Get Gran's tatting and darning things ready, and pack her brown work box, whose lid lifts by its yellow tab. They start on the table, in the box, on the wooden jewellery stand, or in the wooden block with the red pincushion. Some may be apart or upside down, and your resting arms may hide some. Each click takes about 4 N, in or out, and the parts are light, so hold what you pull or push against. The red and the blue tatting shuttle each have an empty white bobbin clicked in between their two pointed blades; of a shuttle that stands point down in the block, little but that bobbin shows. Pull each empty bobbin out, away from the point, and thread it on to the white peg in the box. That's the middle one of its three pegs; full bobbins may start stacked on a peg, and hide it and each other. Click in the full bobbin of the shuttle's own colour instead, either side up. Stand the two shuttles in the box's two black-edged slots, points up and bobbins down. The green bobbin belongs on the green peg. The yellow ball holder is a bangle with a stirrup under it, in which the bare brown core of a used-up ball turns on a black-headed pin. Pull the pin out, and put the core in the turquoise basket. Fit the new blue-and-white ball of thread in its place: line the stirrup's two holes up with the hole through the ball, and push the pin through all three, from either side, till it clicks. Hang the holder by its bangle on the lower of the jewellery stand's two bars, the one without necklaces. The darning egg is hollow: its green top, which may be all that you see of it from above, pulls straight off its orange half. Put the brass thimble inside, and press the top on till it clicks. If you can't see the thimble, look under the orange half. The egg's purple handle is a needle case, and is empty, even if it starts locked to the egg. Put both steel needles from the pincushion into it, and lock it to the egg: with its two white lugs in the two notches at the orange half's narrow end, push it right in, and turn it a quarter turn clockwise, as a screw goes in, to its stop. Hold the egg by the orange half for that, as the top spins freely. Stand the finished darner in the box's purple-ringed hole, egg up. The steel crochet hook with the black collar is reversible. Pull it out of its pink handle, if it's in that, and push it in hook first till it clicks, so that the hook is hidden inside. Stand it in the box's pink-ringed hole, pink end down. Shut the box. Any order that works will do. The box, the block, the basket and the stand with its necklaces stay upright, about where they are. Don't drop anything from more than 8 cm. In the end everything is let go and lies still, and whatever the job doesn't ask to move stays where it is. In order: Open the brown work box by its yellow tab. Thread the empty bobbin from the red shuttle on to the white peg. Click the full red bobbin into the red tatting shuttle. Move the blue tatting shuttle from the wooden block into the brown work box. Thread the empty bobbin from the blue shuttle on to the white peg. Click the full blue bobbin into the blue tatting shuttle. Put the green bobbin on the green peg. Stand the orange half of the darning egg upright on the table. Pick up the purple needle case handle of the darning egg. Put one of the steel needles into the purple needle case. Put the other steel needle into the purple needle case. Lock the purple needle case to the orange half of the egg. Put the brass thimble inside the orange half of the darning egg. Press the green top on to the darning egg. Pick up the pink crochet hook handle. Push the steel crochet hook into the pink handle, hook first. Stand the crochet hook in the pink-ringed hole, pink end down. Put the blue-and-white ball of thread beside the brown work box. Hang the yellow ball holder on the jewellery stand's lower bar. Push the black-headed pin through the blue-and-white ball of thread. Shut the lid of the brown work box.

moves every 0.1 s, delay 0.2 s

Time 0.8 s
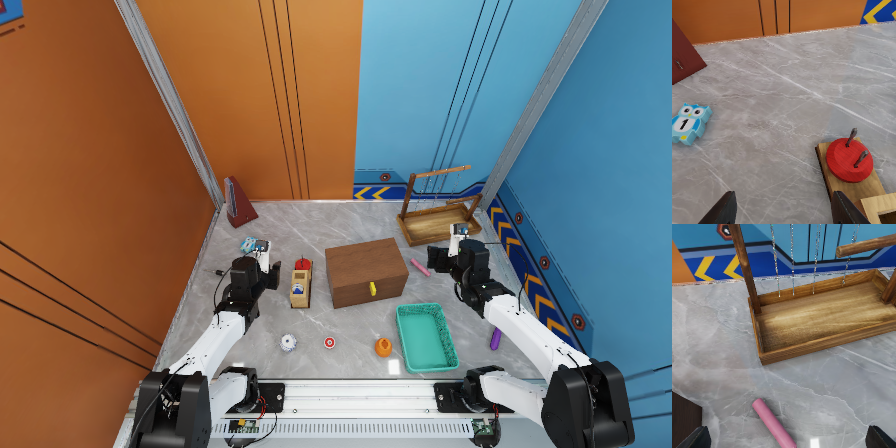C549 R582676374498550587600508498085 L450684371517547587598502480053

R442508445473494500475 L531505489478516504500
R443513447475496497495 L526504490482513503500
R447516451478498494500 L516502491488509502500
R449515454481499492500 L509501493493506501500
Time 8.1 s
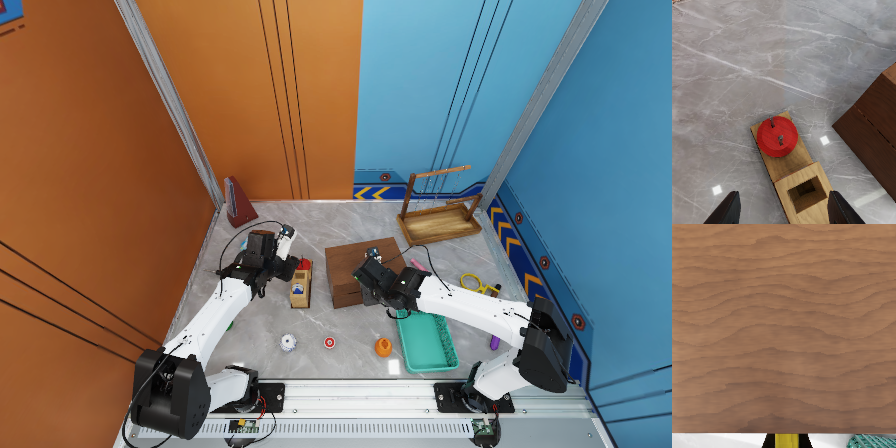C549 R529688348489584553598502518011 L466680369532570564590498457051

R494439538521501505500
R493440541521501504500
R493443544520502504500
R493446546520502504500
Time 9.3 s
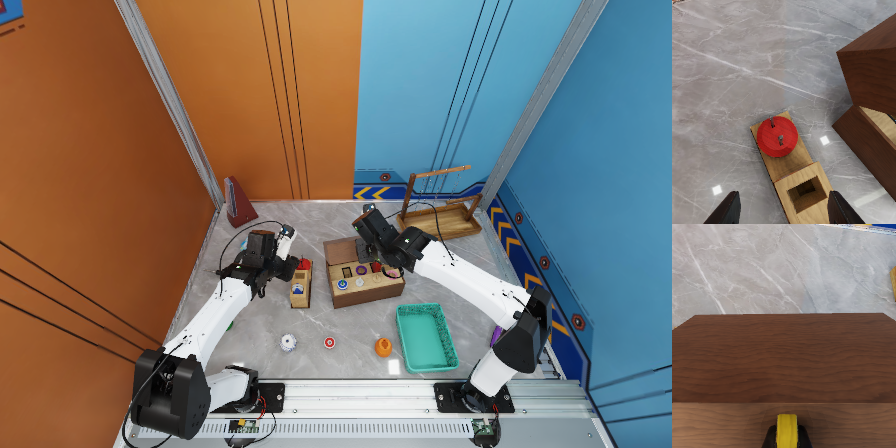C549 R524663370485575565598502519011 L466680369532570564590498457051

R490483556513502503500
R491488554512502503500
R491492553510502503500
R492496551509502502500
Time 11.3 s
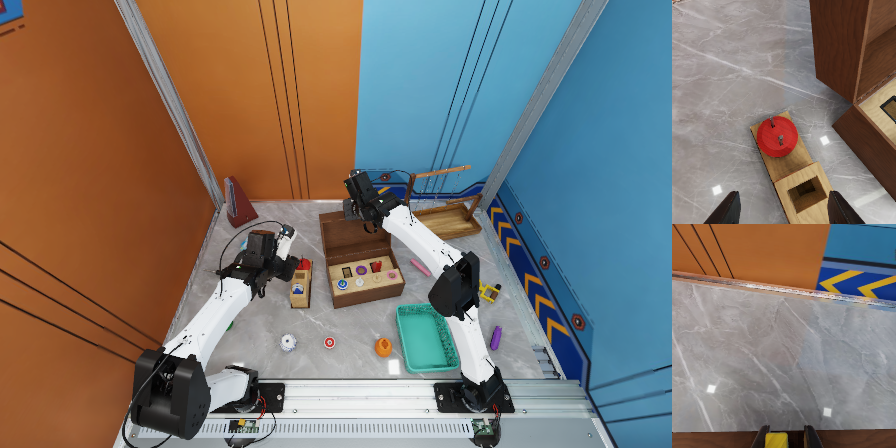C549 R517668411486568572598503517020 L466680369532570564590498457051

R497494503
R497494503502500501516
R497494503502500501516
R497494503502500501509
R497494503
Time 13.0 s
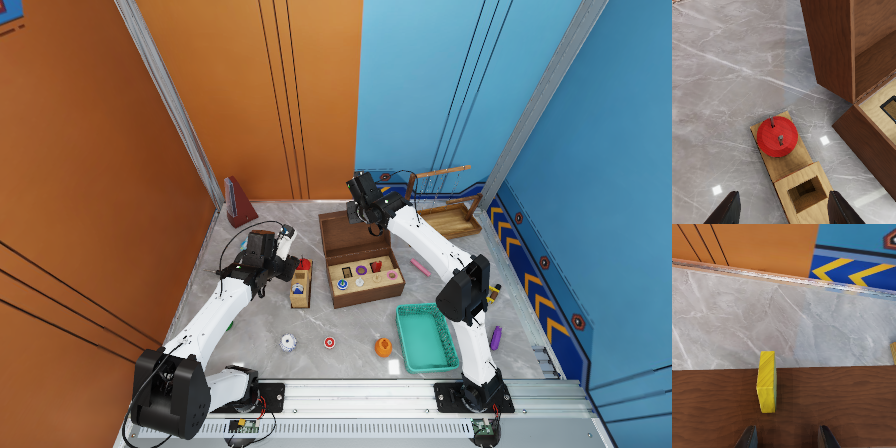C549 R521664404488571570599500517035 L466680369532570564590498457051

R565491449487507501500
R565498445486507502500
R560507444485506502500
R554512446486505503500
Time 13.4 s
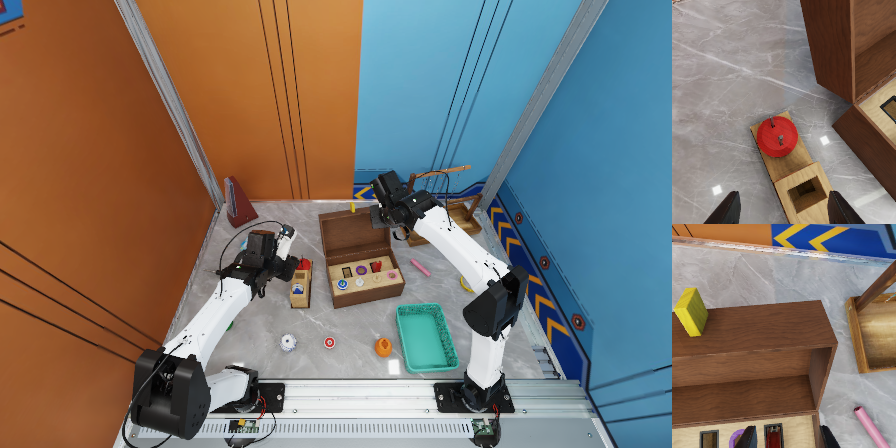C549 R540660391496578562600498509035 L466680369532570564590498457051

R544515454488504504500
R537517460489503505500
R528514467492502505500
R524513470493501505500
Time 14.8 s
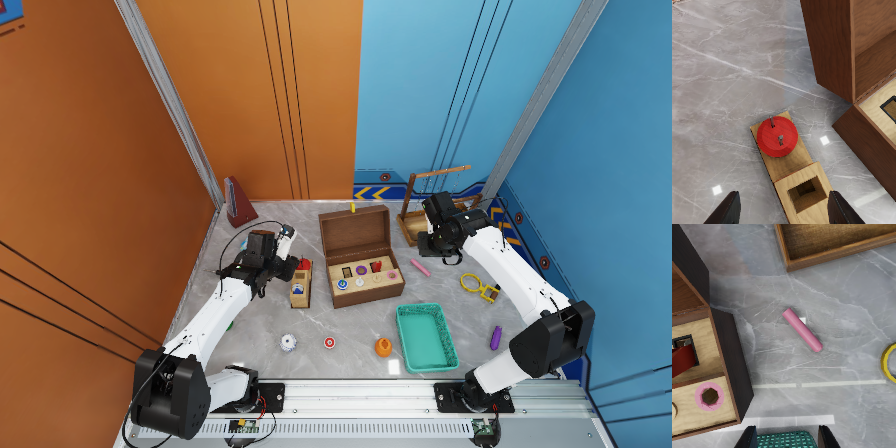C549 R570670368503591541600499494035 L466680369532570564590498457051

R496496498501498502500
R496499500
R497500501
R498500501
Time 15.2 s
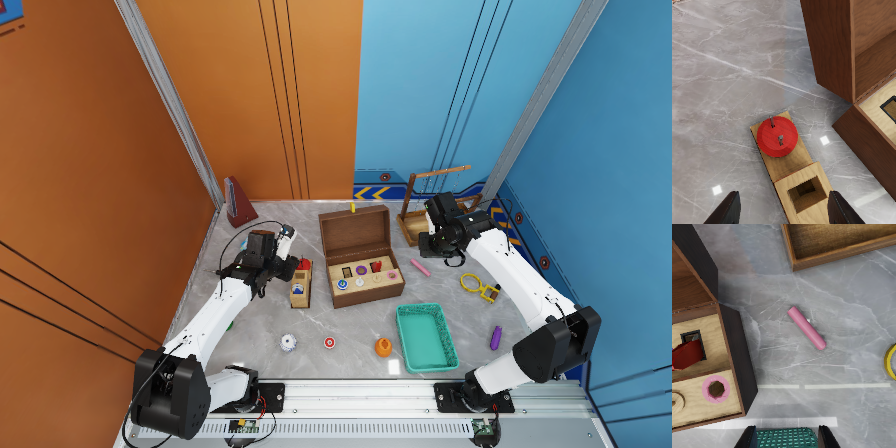C549 R570669367500591542600501496035 L466680369532570564590498457051

R498500501
R498500501
R498500501
R498500501
R498500501
R498500501
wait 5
R483501502501497500500
R466501502502493500500
R451509503503491500500
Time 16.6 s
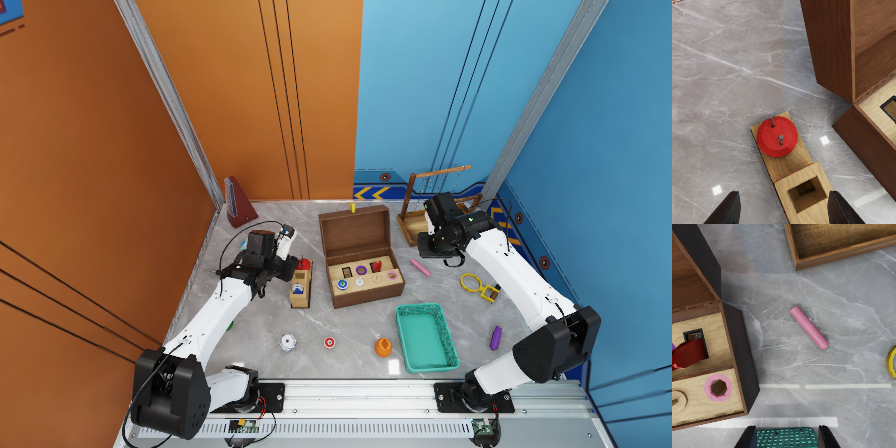C549 R569669367500591542600502497035 L466680369532570564590498457051

R447515507504492500500
R452525509505495500500
R457534510505496500500
R465540509504498499500
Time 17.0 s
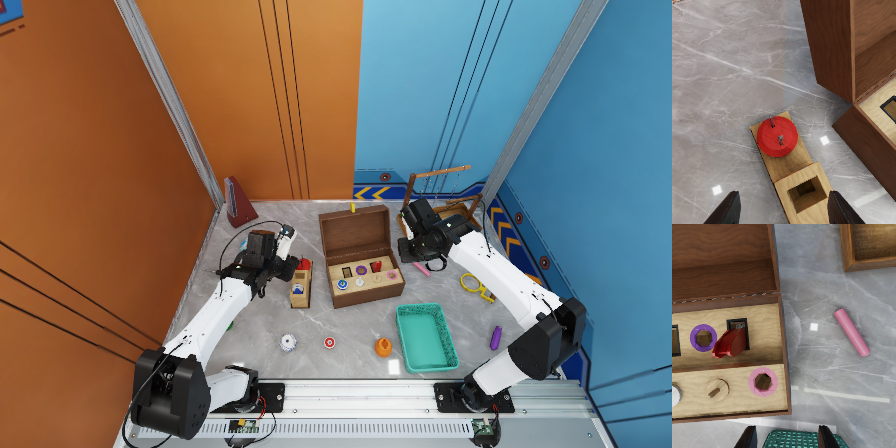C549 R552672366493590543599502512035 L466680369532570564590498457051

R468539511504498500500
R476532514505500500500
R483527515505501501500
R493523517504503500500
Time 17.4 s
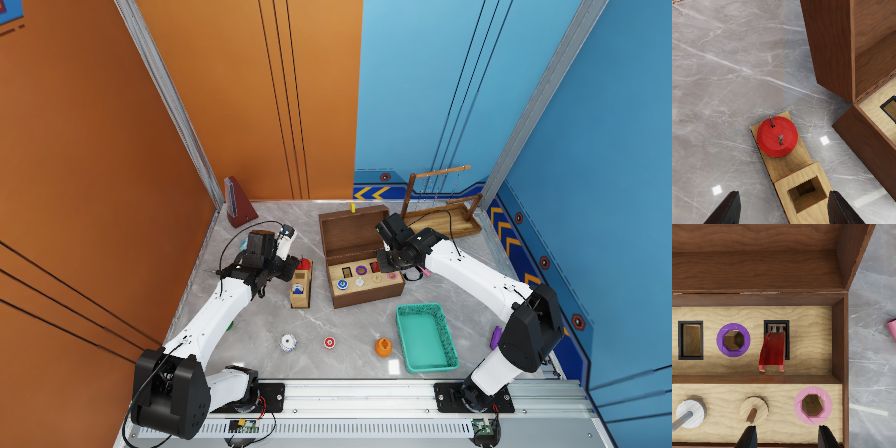C549 R540684366490590543598502519035 L466680369532570564590498457051

R499522519503504500500
R502517515502504500500
R504512510502503499500
R505507507501503499500
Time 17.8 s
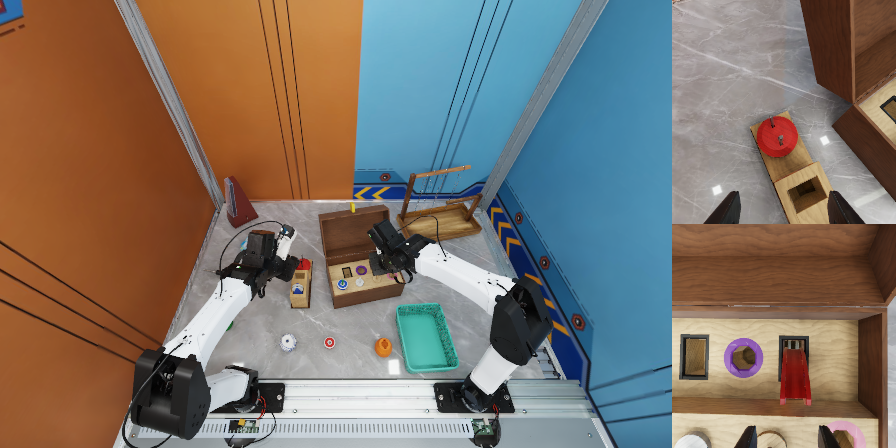C549 R536690369488589545598502521035 L466680369532570564590498457051

R505505506501503499500
R506505505500503498500
R506506504500503498500
R507506504500503498500
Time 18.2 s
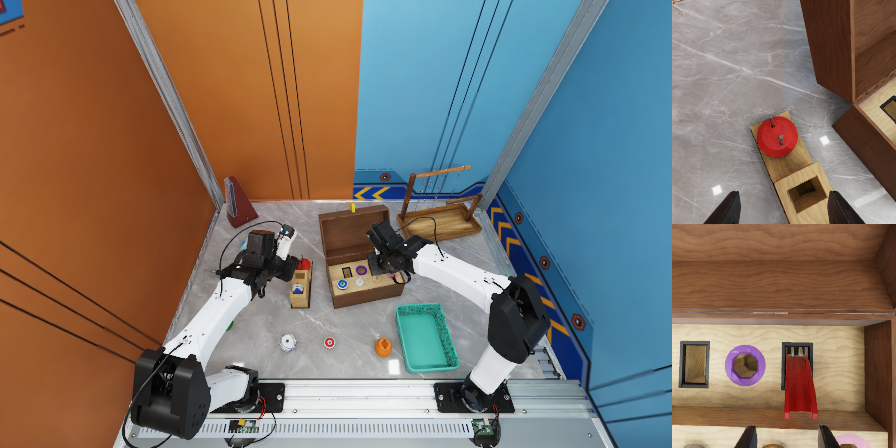C549 R535691370488588546598503521035 L466680369532570564590498457051

R507506504500503498500
R507506504500503498500
R506506504500503498500
R507506504500503498500
R506506504500503498500
R506505503500503498500
R505506503500503498500
R505505503
R505506503
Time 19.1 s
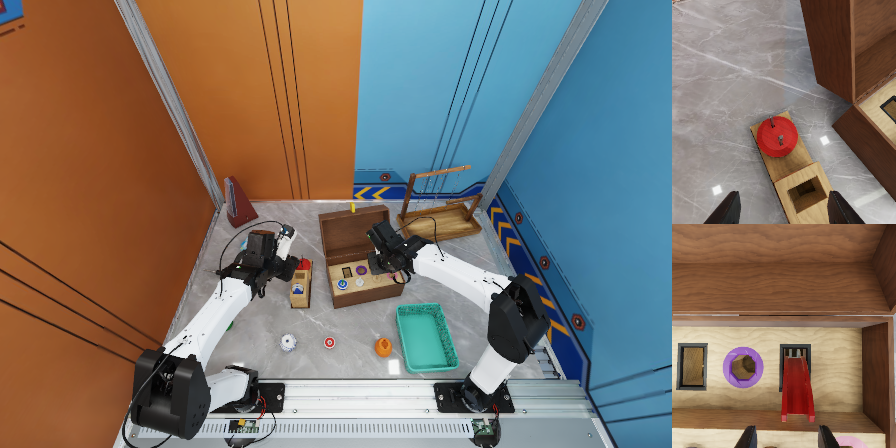C549 R535691370488588546598503520035 L466680369532570564590498457051

R505506502
R504505502
R505505502
R504505502
R504506502
R505505502
R505506502
R504505502
R504505502
R504513506
R504520510
R504526514
R503529515
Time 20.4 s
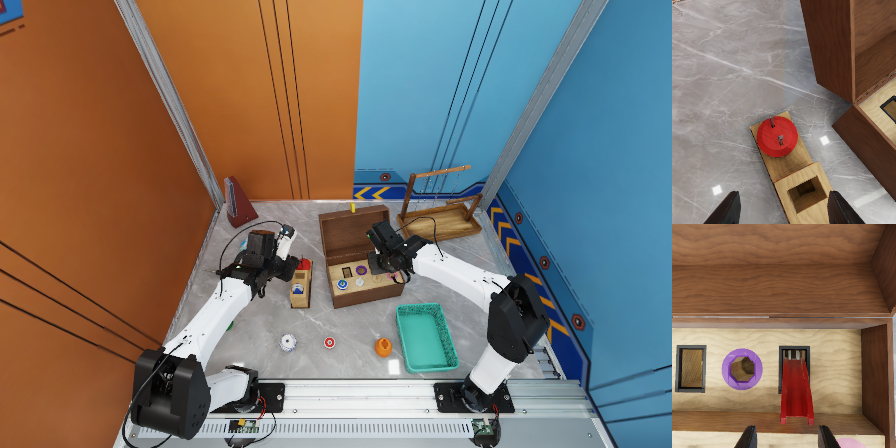C549 R535692371489588547598502520035 L466680369532570564590498457051

R502521512
R501514509
R502507506
R502505504
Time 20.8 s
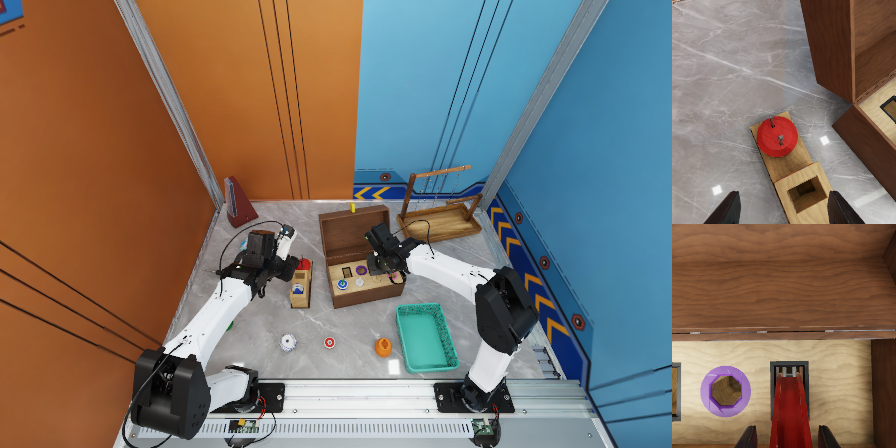C549 R536699374490588546598502518035 L466680369532570564590498457051

R504506502
R504506501
R504506501
R504506501
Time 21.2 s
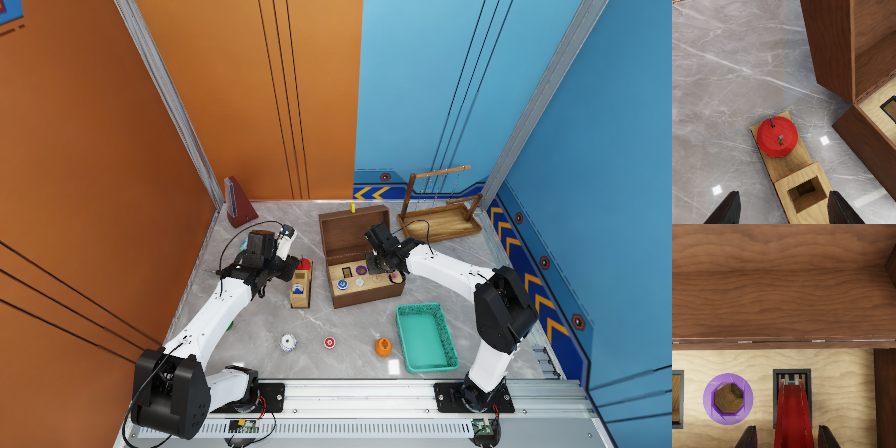C549 R535699375489587547598502518035 L466680369532570564590498457051

R504506501
R504506501
R504506501
R504506501
R503505500
R502503500
hold
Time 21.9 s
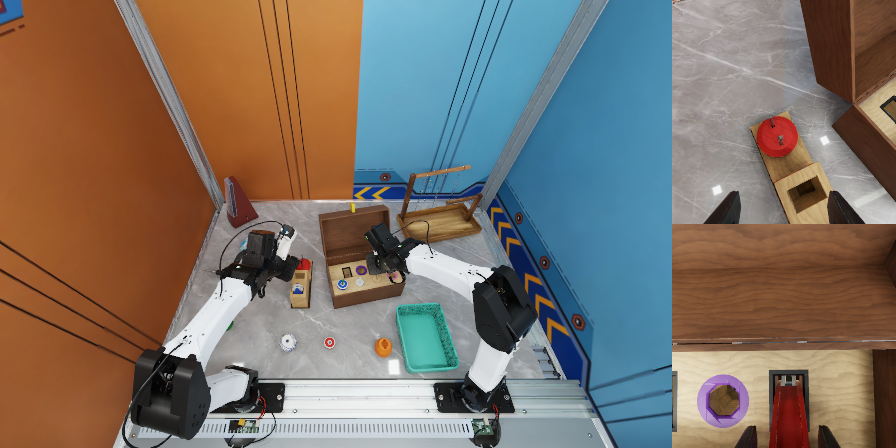C549 R536700375490588547598502518036 L466680369532570564590498457051

hold
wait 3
R501500500500499500465
R501500500500499500465
R500500500500499500482
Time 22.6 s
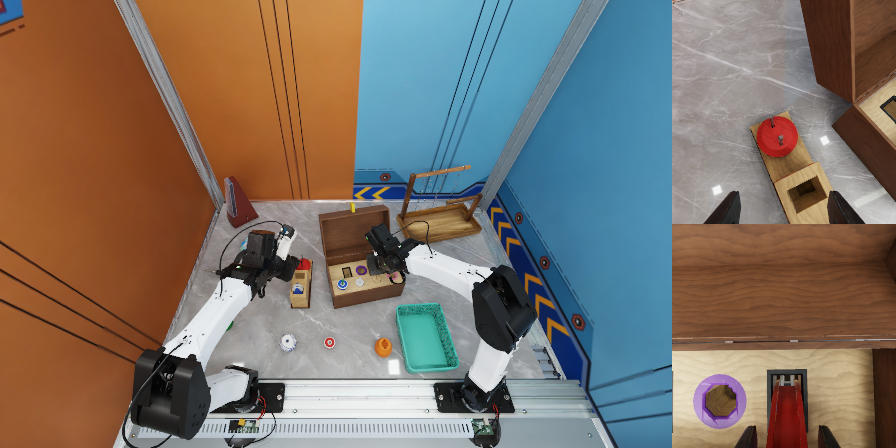C549 R536700375490588547598501518027 L466680369532570564590498457051

R500500500500500500482
R501500500500500500482
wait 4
R500499500
R500498500
R501485500 L505486497500503500500
R501472499 L509471494499505499500
R501457499 L518453490498510499500
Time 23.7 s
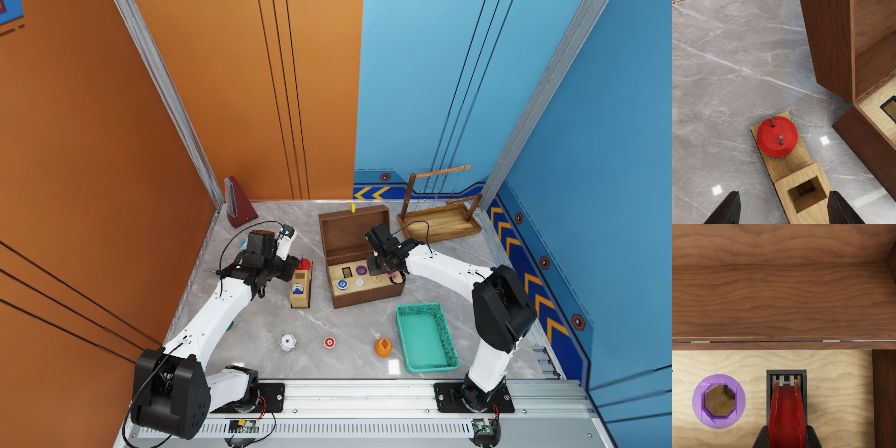C549 R536700375490588547598501518019 L466680369532570564590497457050

R501445498500500501490 L524445485497513498500
R503436493498501504490 L539454472493522498500
R504430488497501507490 L550469461488529498500
R506425478492502512490 L563493451483536498500
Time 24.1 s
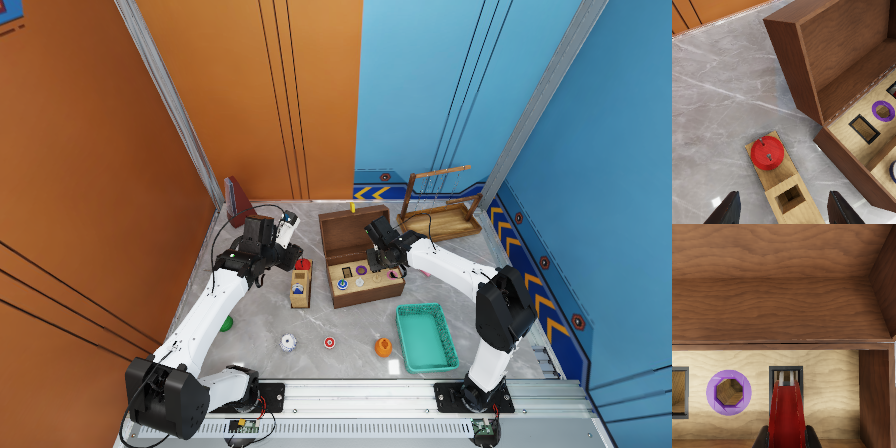C549 R536693376491589545598500518019 L471662368539567564586497450050

R507425468488502516490 L569508447482540497500
R510437451479504527490 L570521445482541496500
R513451435471505536490 L570525446484541494500
R514475424467506542490 L566524451486538493500
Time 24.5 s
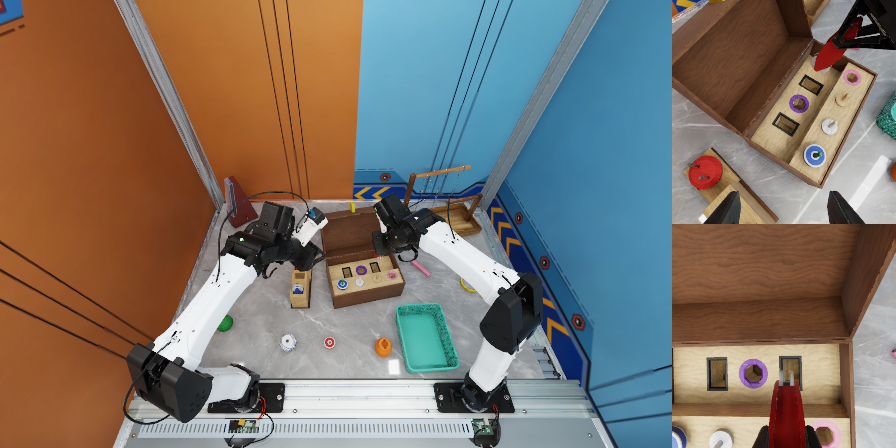C549 R537673375483589541598511516019 L491656358559571539564488424050

R508491421466506546490 L563521456488536491500
R500505425468505546490 L556518462490531491500
R492504437473504546490 L552514466492528490500
R488497453481503543490 L543509474495521490500
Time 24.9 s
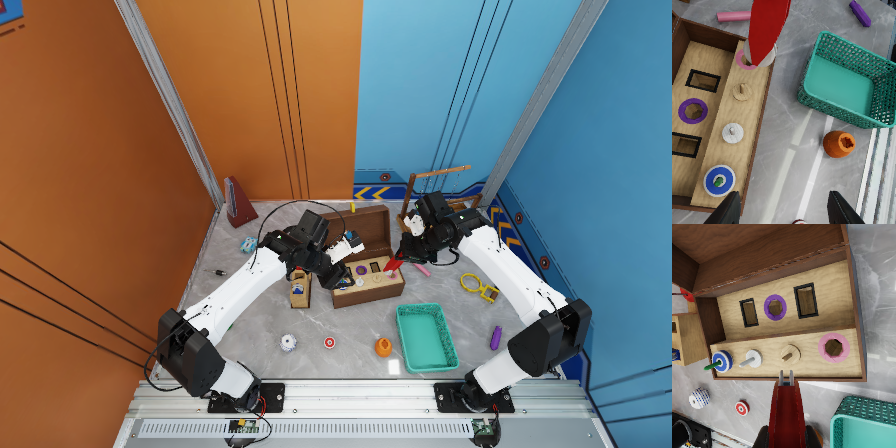C549 R547670356456588519589546495019 L512666343570572502531472409050

R487491463487503540490 L536506481497516491500
R488486470492502536490 L528504489498510492500
R489485473494501533490 L523505493499506494500
R489481482497499525490 L515503496499503496500
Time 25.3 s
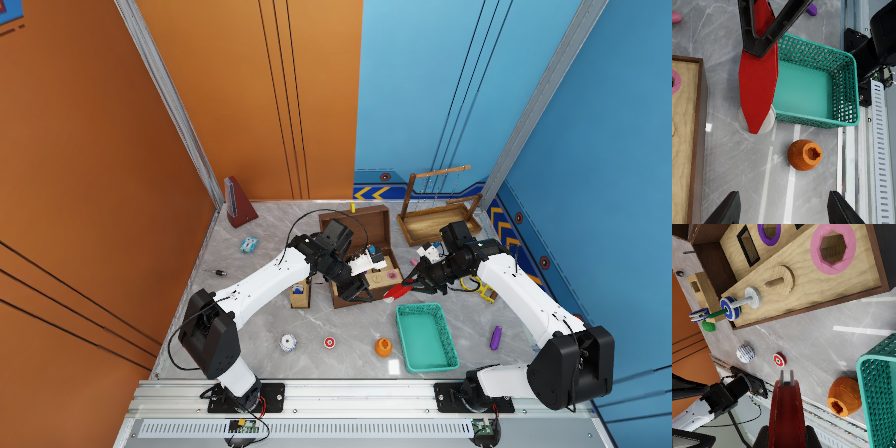C549 R549678341430571505567569473019 L524672336572567483510465407050

R489479490499498518490 L509502496499502497500
R489477495501498513490 L504502497498501498500
R491480495501498510490 L502503496497501499500
R493483494501498508490 L502504495497501499500
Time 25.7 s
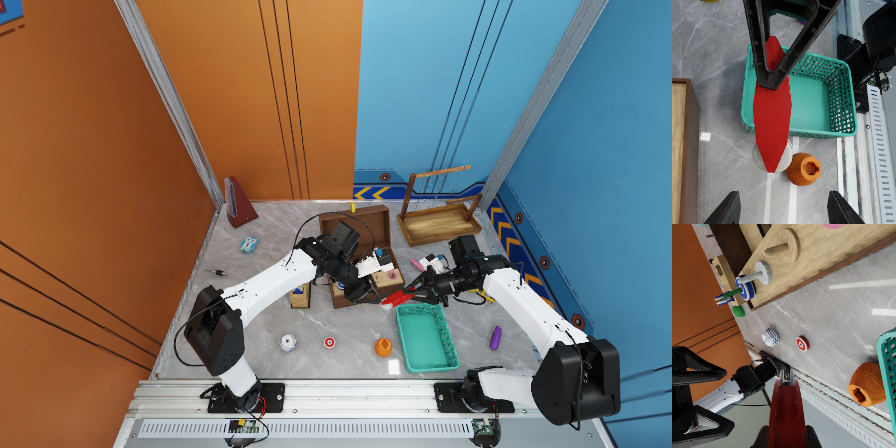C549 R549678337418558504554578468019 L529672335574565481506467406050

R494484494500498507490 L501504495497501499500
R494484493500498507490 L501504495497501499500
R494485493500498507490 L501505494496501500500
R494485493500498507490 L500505494496501500500
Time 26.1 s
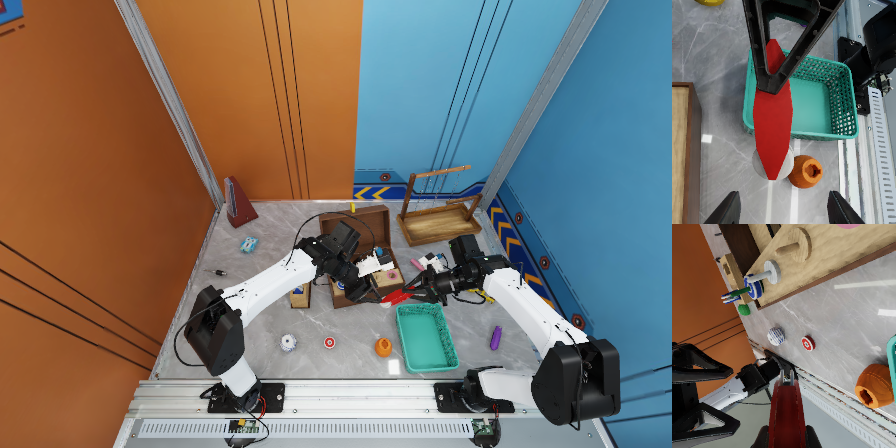C549 R548677337417556504552579469019 L529672336574565482506467406050

R494485493500498507490 L500505494496501500500
R494485493500498507490 L500505494496501500500
R494485494500498507490 L500505494496501500500
R494485494500498506490 L500505494496501500500
R494485494500498506490 L500505495497501500500
R495486494500499506490 L500504496
R495486494500499506490 L501502497
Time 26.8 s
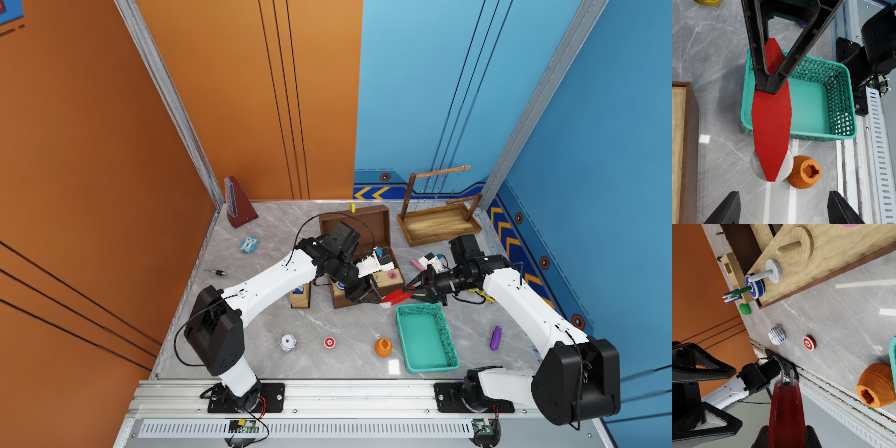C549 R548677337417556504552580469019 L529672335574564481506466406050

R494485494500498506490 L501501498
R495485493500498506490
R495485493500498506490
R495486493500498506490
R494486493500498506490
R494486493500498506490
R495485493500498506490
R494486493500498506490
R494485493500498506490
R498493497500499503490
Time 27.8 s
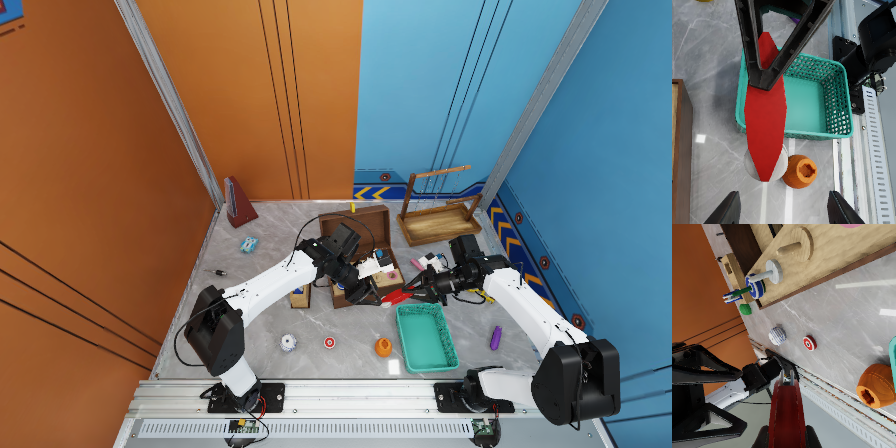C549 R548677337417556504552580469019 L529673334574564480505464407050

R501500500500500500490
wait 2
R498497498
R497495497
R497495497
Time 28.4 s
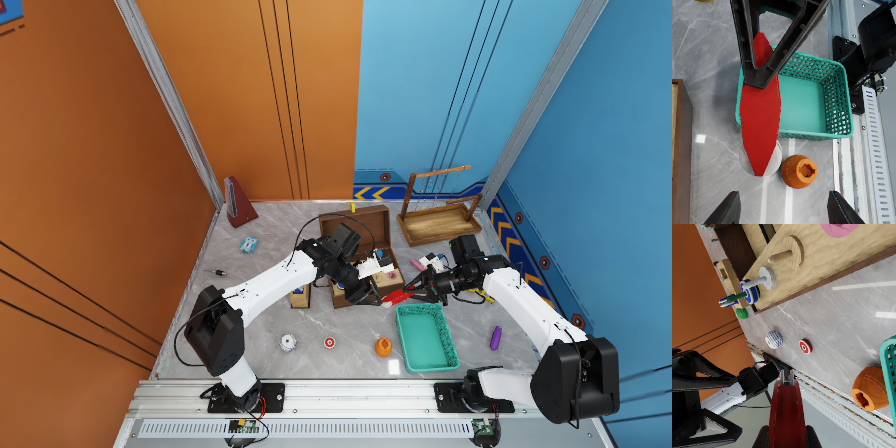C549 R549678338418557505553579468019 L529673334574564480505464407050

R497495497
R497495497
R497495497
R497495497
R498495498
R498495498
R498495498
R498495498
R498495498
R498495498
R498495498
R498495498
R498495498
R498496498
R498496498
R498496498
R498496498
R498496498
R499496498
R499496499
R499497499
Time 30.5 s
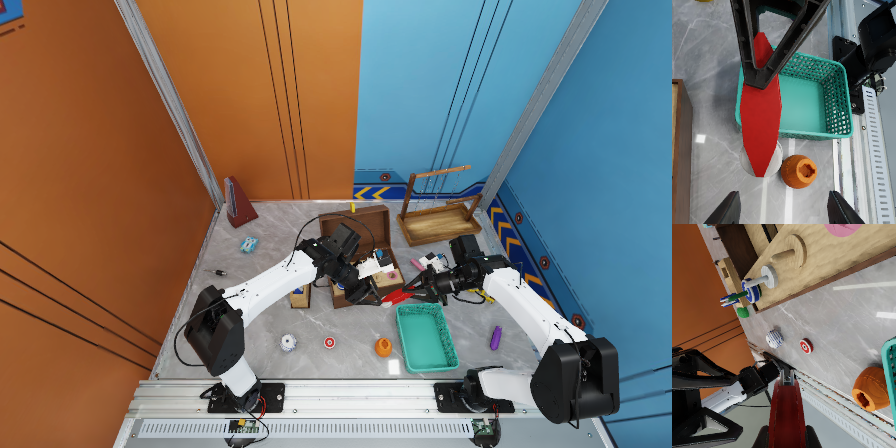C549 R548678338418557505552579468019 L529673334574564480505464407050

R499497499
R500497499
R500497499 L503504501
R499497499 L506508501499501499500
R499497499 L509511501
R499497499 L510512502499501497500
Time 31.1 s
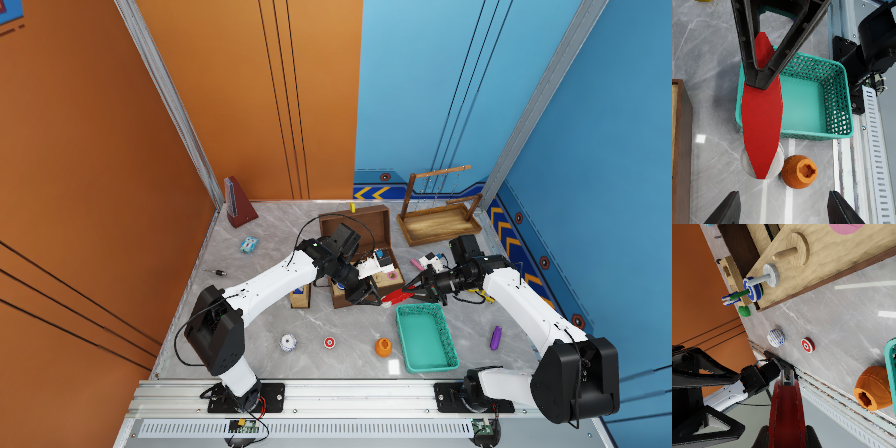C549 R548678337417556505552579468019 L529674334574564479505464407050

R500497499 L511510502499501496500
R500497499 L511509503500500496500
R500497499 L512508503500500496500
R500497499 L512508503500500496500
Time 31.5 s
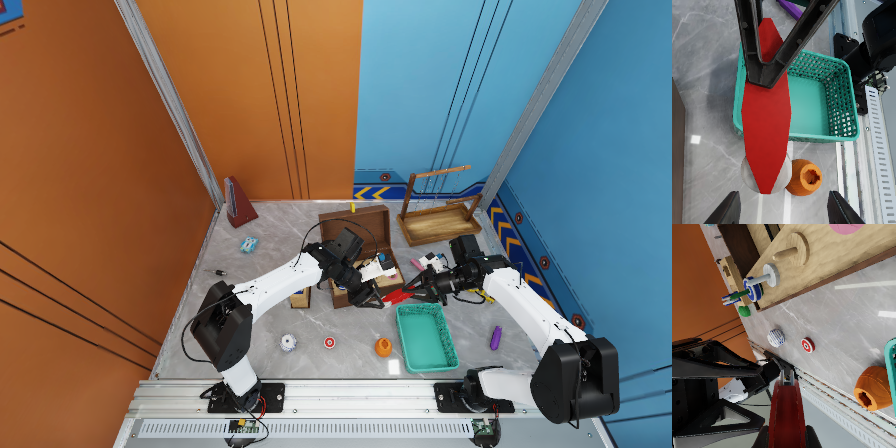C549 R548678337417556505552579468019 L532678334574563477504462407050

R500497499 L512508503500501496500
R500498499 L512508503500501496500
R499498499 L511506503500501496500
R499498499 L509504502500500497500
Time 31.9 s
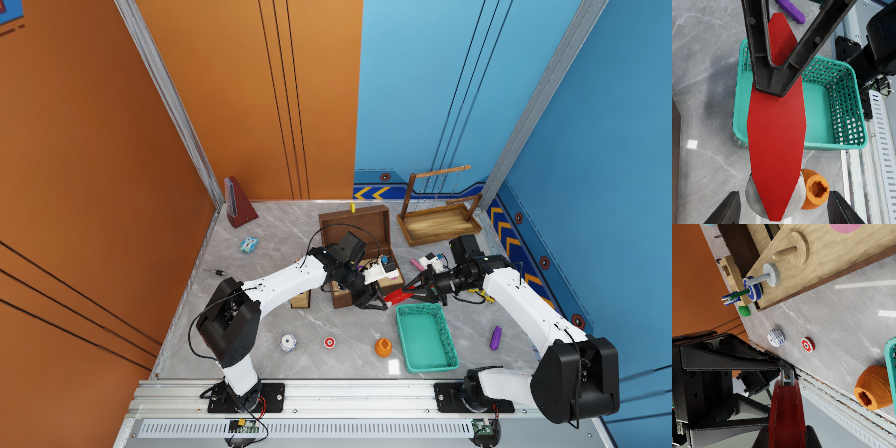C549 R548678337417556505552579468019 L535682335576561476502461408050

R500498499 L506501502501500497460
R500498500 L504499501501500498460
R500498499 L503498501501500498468
R499498499 L502498502501500499468
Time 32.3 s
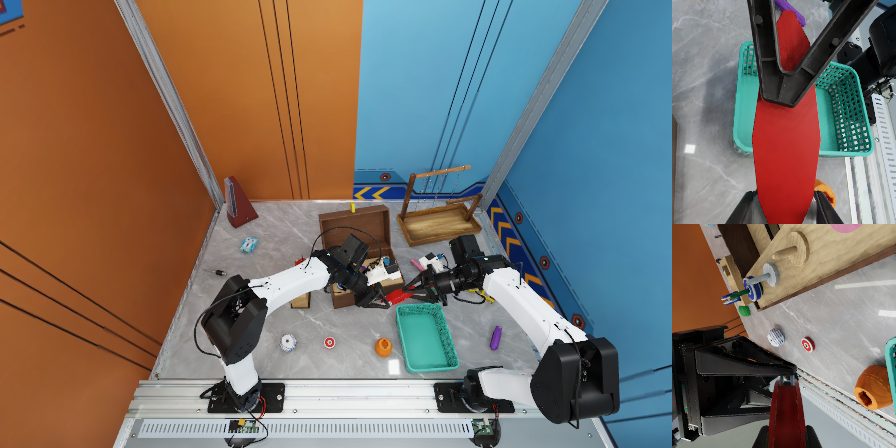C549 R548678337417556504552579468019 L537684335577559476501461408033

R500498500 L502498502501500499468
R500497500 L502498501
R500497500 L502498501
R499498499 L502498501
R499498500 L502498502
R500497500 L502498502
R500497500 L502498502
R500497500 L502498502
R499497500 L502498502
R500497501 L498503501499499501490
R501497501501501500490 L494507501498498503490
R501496503 L489513499496498505490
R501495504502501500490 L485518497495498508490
R501495504 L484519495495498508490
R501495504503501500490 L482520495495498508490
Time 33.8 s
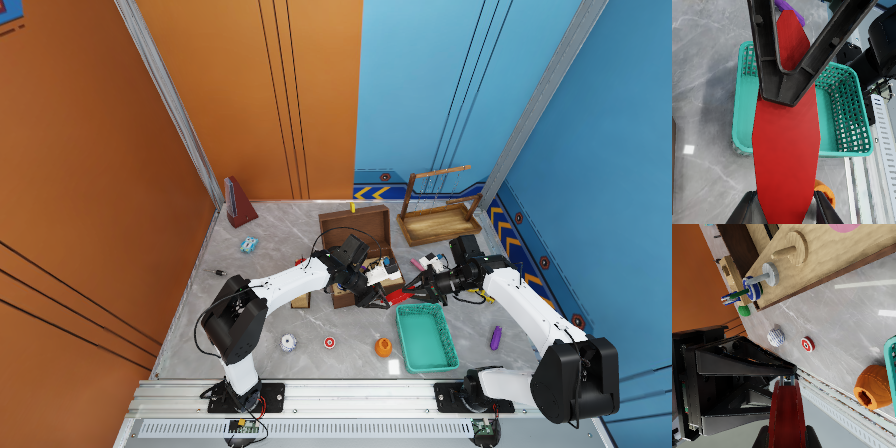C549 R548678337417556504552579468019 L537685335577559475501461408033

R500495504503500500490 L481519495496498507490
R498494503503500500490 L481517495497498506490
R497494501502499501490 L483511496500499503490
R495494500502499502490 L486502497503500499490
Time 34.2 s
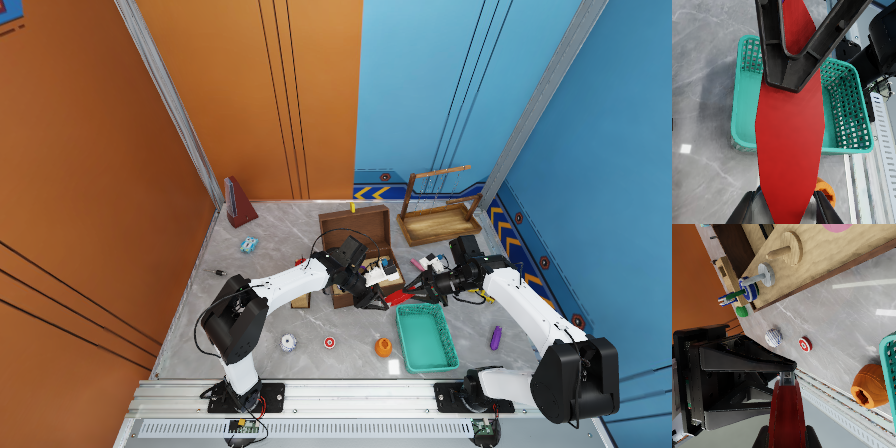C549 R549679337418557504553578467019 L535687335577559475502459409033

R496493500502499503490 L482502496503501499490
R495493500502499503490 L480501496504501498490
R495493500502499503490 L474494498504497503490
R496493501502499503490 L470485500504494508490
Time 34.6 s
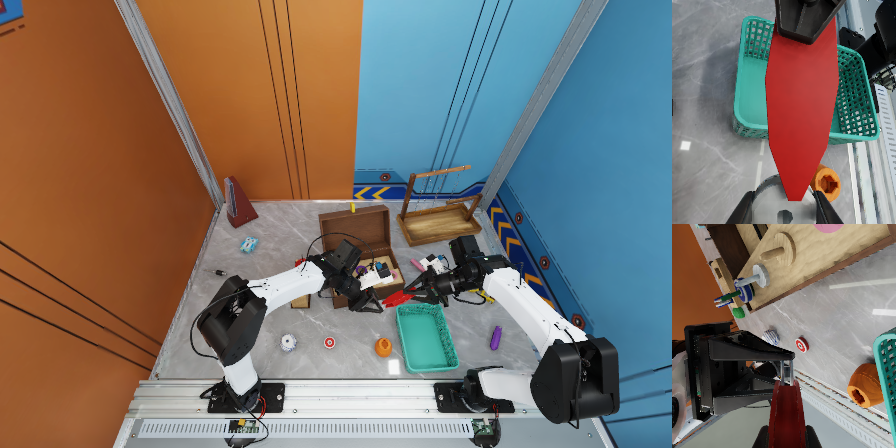C549 R549679337419558504554577467019 L532689334577559475503459409033

R497495501 L465469508507487517490
R498496501 L460461514508482525490
R498497501 L465464532510475533490
R498497501 L470473544510470538490
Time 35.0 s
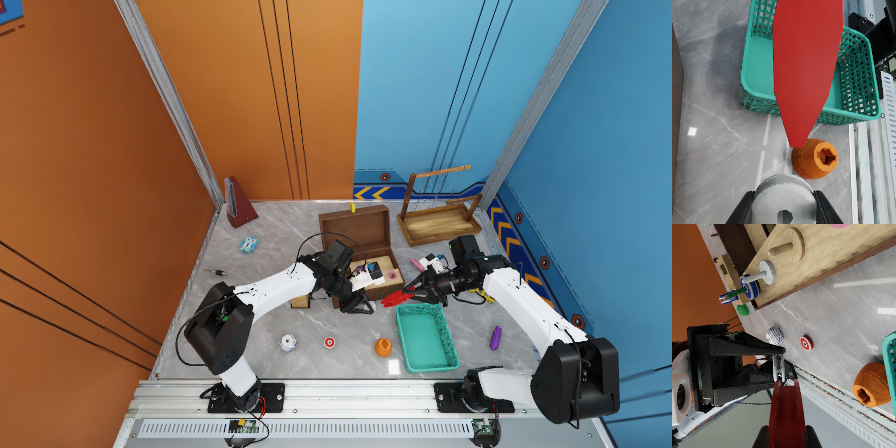C549 R548678337417556504552579467019 L525687334572566481511461408033

R498497501 L478494549508470538490
R499497501 L485513548506472537490
R499497501 L485525538504476532490
R499497501 L485522531505481526490
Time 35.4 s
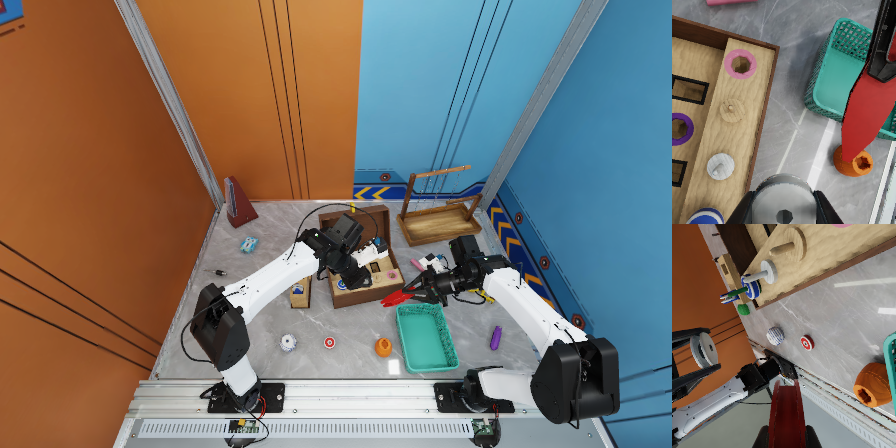C549 R548678337417556504552579468019 L523675349555584506541480411033

R499497501 L484518519505487517490
R499497501 L485516513504491511490
R499497501 L487510507503494507490
R499497501 L490507504502496505490
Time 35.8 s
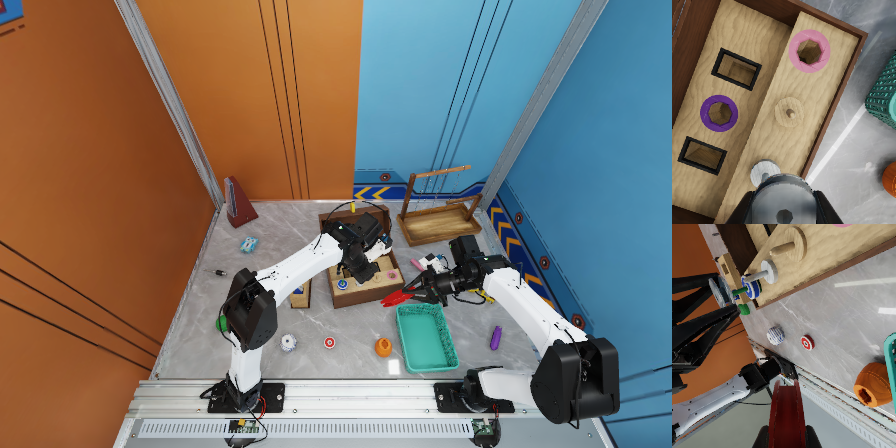C549 R548678337417556504552579468019 L523684357533593515557493418033

R499498501 L492503504502497504490
R499498501 L493502504502497503490
L493502503502497503490
L492502503502498503490
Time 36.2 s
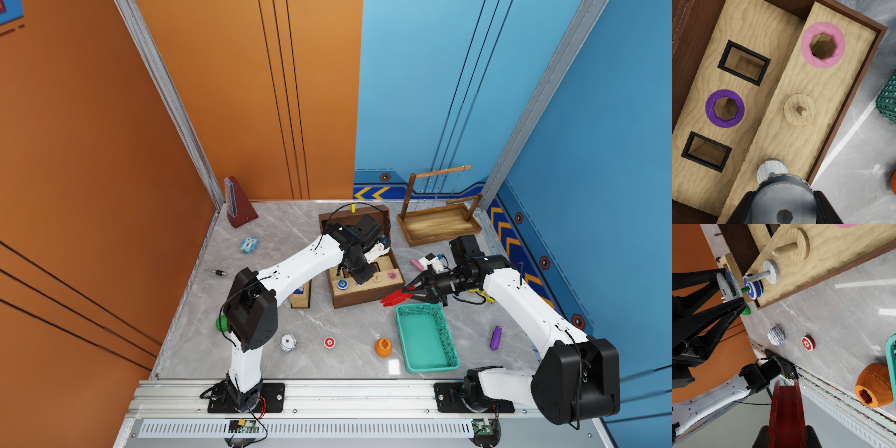C549 R548678337417556504552579468019 L522685358531594516559494419033

L492502502502498504490
L492501502502498503490
L493500502502498503490
L493500502502498503490
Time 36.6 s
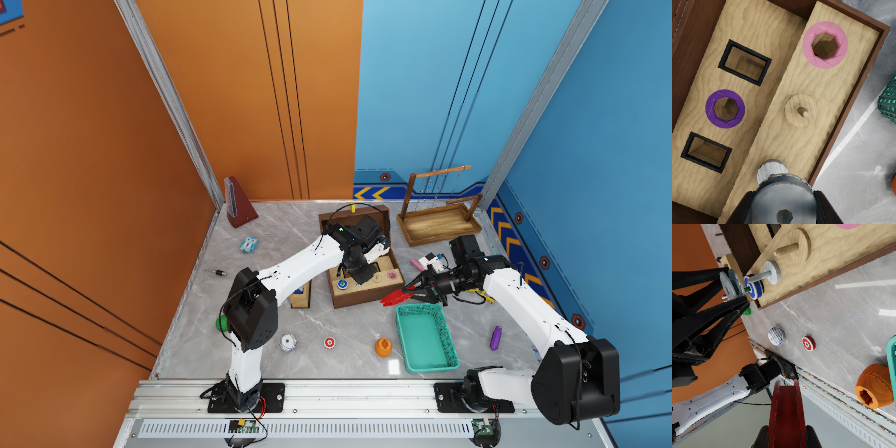C549 R548677337417556504552580469019 L522686358531594516559494420033

L493499502502498503490
L493499502502498503490
L493499502502498503490
L493499502502498503490
L493499502502498503490
L494499502501498503490
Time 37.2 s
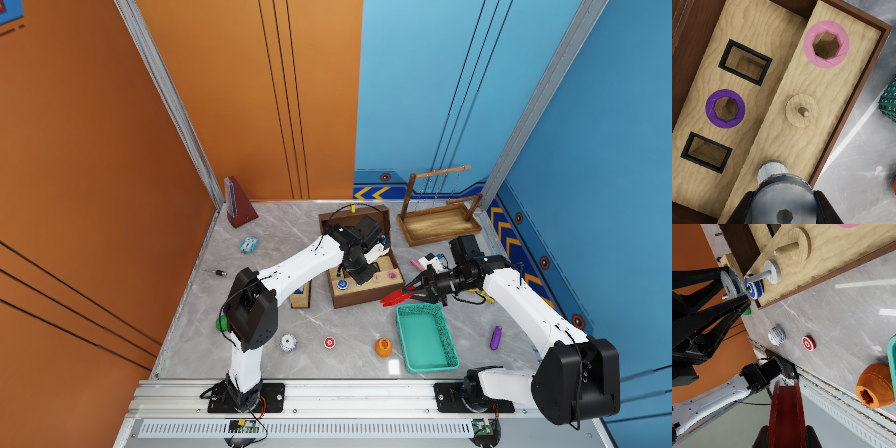C549 R548677337417556504552579468019 L522686358531594517559495420033

L495499501
L496499499
L496499499
L497499498
